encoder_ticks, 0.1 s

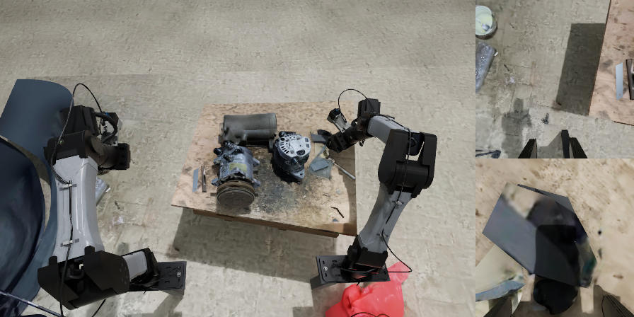R joints -12 121 83 -33 -17 -40, 462 -357 32, 37 22 -90, 52 -86 0, 73. L joints 15 72 78 -70 7 14, 279 364 248, 45 0 -89, -1 -100 0, 26. Camera -122 48 901, 51 -2 -86, -4 -100 0
1913,3424,2988,1678,1858,1591,73,2218,2872,2933,1256,2126,2205,26

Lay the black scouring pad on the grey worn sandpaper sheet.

1914,3428,2990,1683,1862,1589,68,2218,2872,2933,1256,2126,2205,26
